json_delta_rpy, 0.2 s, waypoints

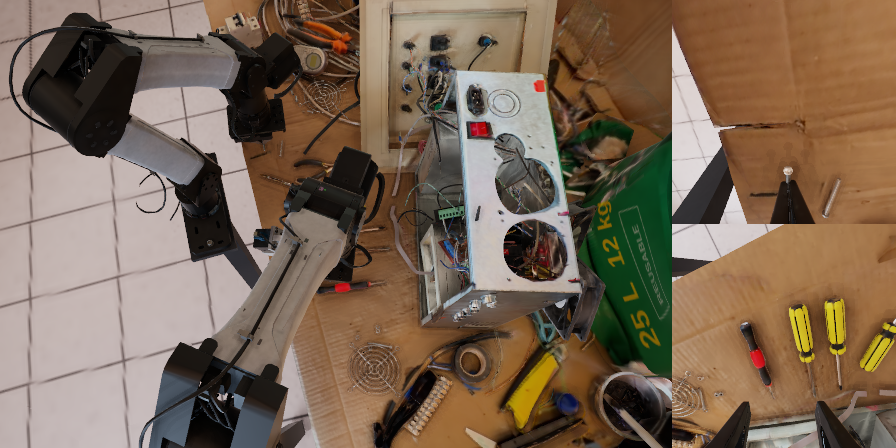R 203 32 105, 5 6 -100, 39 92 7, 48. L 141 335 19, 1 8 -100, 99 -13 0, 2. Camera 146 -170 817, 10 34 -94, 96 -28 0

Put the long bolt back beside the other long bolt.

{"right": {"position": {"x": 22.3, "y": 43.2, "z": -4.3}, "rotation": {"roll": -1.3, "pitch": 1.7, "yaw": -5.0}, "grip": 0.51}, "left": {"position": {"x": -0.1, "y": 0.8, "z": -3.3}, "rotation": {"roll": 0.1, "pitch": 0.0, "yaw": 0.1}, "grip": 0.00}}
